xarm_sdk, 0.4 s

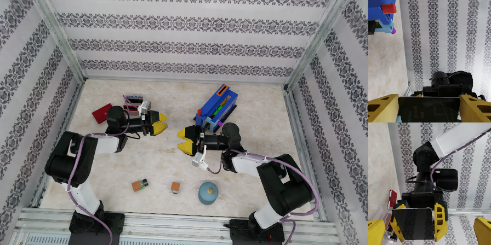R 263 -1 217, 1 100 0, 1 0 100, 79. L 352 68 196, 18 -98 -2, -4 -3 100, 53. Camera -121 -27 954, 53 2 -85, 5 -100 1
right.set_servo_cartesian([263.1, -0.9, 217.4, 90.3, -0.4, 179.5])
right.set_gripper_position(726)
left.set_servo_cartesian([351.8, 68.0, 196.3, 91.4, -2.5, 10.2])
left.set_gripper_position(482)

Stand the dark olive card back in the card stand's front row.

right.set_servo_cartesian([292.9, -49.8, 195.5, 97.6, -21.6, 166.6])
right.set_gripper_position(659)
left.set_servo_cartesian([403.6, 128.4, 199.5, 96.9, -29.5, 33.1])
left.set_gripper_position(415)
